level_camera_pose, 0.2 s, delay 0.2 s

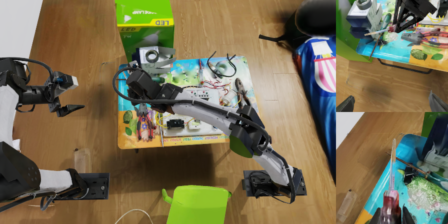R -126 762 367, -50 70 50, 82 22 52, 24. L -305 679 311, 67 66 33, 32 14 -94, 91. Camera 854, 1 94 34, 100 -1 0
R469691342450570550582522552024 L424670328567566533532514406091

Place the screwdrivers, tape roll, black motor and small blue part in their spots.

R460701341446571545578523558011 L424670328567566533532514406092
